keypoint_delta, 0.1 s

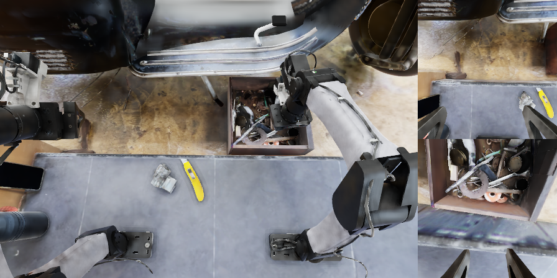R 219 688 261, 3 100 2, 99 -3 16, 44. L -318 461 193, -2 88 47, 100 2 0, 92. Camera 937, -1 95 30, 100 1 0

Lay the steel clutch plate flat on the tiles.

R487535521511500497501498496
